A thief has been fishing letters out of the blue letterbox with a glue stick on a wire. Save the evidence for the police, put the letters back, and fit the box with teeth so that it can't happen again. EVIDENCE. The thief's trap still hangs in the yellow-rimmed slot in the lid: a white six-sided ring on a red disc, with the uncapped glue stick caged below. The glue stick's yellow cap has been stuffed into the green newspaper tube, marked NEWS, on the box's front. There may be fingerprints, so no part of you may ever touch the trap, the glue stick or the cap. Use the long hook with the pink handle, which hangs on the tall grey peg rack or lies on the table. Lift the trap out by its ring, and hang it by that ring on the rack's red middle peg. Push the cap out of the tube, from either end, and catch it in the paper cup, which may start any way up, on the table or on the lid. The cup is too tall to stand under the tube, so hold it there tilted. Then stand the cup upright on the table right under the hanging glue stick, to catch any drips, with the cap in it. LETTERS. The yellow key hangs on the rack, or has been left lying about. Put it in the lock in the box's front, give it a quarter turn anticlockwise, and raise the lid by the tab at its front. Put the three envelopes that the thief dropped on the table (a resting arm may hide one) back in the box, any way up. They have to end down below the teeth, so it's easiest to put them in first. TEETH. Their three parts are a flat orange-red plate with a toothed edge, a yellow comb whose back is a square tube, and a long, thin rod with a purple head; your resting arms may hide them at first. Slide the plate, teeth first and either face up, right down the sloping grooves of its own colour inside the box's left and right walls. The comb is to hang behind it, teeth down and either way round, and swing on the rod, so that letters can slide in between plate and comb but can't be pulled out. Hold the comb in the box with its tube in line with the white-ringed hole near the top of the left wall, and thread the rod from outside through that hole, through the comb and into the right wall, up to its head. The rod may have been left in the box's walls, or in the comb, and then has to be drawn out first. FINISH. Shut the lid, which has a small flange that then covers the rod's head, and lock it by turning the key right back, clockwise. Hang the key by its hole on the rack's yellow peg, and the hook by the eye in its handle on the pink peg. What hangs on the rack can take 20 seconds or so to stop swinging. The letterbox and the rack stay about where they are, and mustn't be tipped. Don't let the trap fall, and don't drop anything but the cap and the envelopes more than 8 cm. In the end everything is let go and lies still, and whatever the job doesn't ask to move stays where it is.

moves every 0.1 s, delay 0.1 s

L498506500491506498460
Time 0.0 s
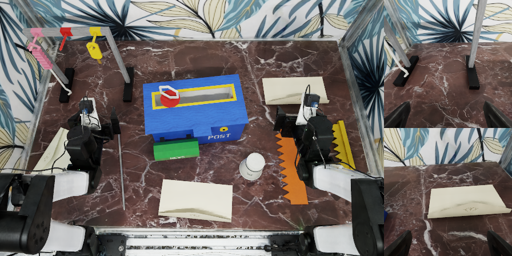C567 R579695348502540592600504496096 L427693347491530595599508507096

L496512499482511496460
L487496504479514493473
L480479509480515491493
L476469509480515490500
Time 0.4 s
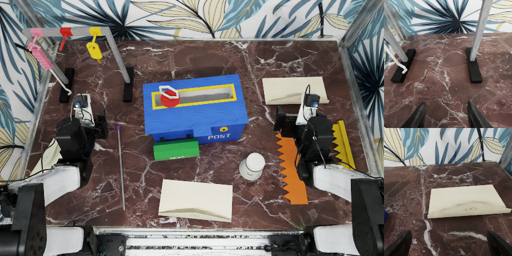C567 R579695348502540592600504496096 L420690350498543590600504500051

L476469506478516489500
L475470502476514488500
L474470500475513488500
L472474499473508490500
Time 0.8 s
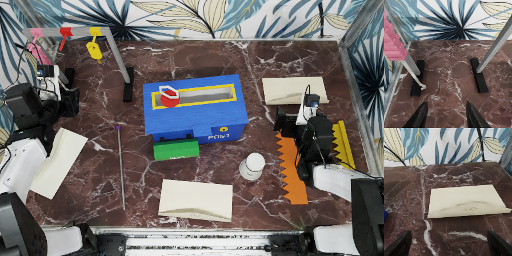C567 R579695348502540592600504496096 L408674357507553585600497493051

L471476496472503491500
L474474497473496496500
L475471498474490500500
L488470508482489505500
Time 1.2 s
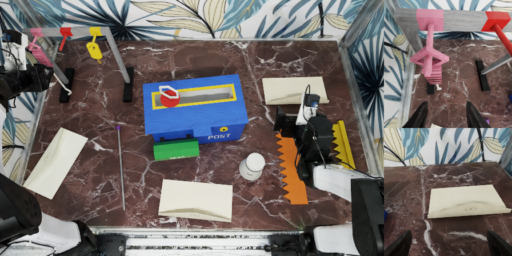C567 R579695348502540592600504496096 L396659363509567573600493494051

L498470517488488508500
L505487510491492505500
L503499502493494502500
L497509493493495500500
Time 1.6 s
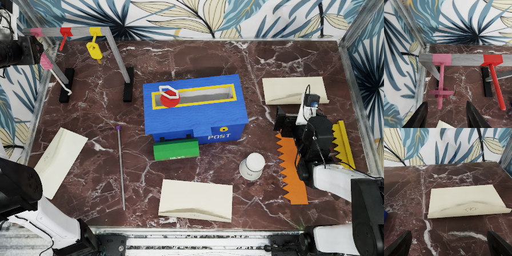C567 R579695348502540592600504496096 L396647370499572569600501500051

L492508494495495500500
L494505497497496500500
L494504499498497500500
L495502500
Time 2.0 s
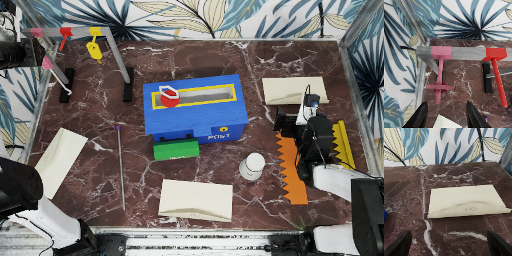C567 R579695348502540592600504496096 L395649369497575566600501503051

L497500500
L498497500
L499497500
L499497500
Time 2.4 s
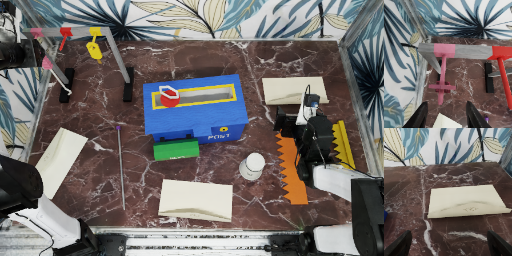C567 R579695348502540592600504496096 L395650369496576564600501505051

L500498500
L500498500
L500498500
L500498500
L500498500
L501498500
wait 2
L498507508502503500500
L495516515503506500500
L494528518503506500500
L495542519500506499500
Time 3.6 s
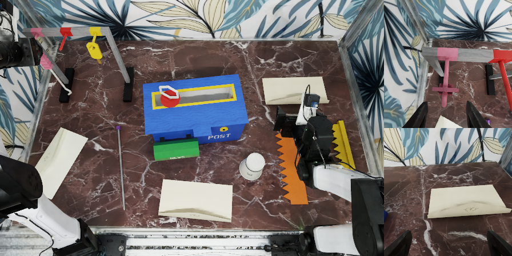C567 R579695348502540592600504496096 L393650370496575567600502504051

L499545514498504498500
L502539511497504498500
L503524507499503498500
L503513506501503499500
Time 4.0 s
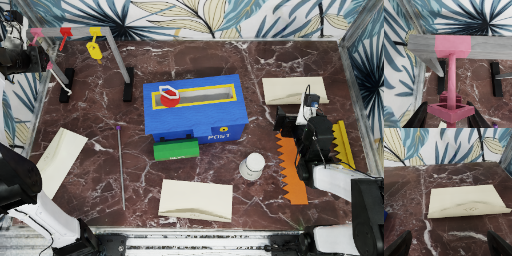C567 R579695348502540592600504496096 L392661372498577564600501502051

L504510505
L504510503
L504509503
L504509502
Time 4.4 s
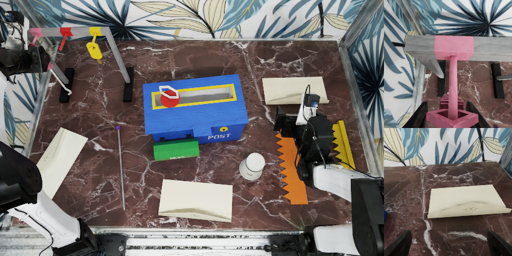C567 R579695348502540592600504496096 L392662373498576565600501502051

L504508501
L503505501
L502502501500501500460
L501501501500500500460
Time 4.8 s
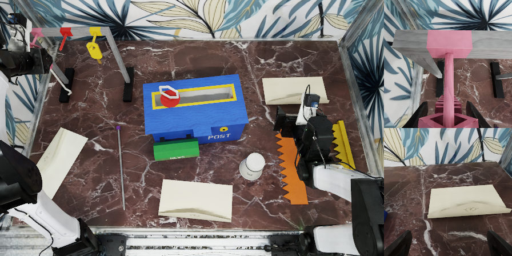C567 R579695348502540592600504496096 L392664374500576565600500500041

L501501501499500500468
L501502500499500500479
L501501500499500500479
L500501500499500500479
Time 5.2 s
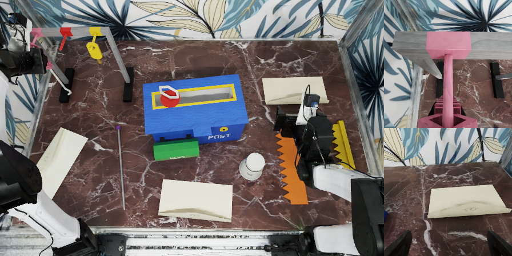C567 R579695348502540592600504496096 L392664374500576565600500500022

L501501500
hold
L500502500
L500502499
L500498497
L500494496
L500492492
L500491488
L501491484
L501490479
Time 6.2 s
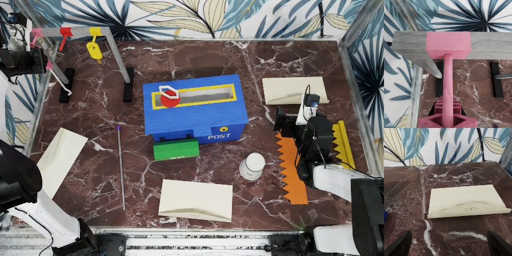C567 R579695348502540592600504496096 L392664374500576564600500500022

L502490474
L502489471
L501489471
L501489472
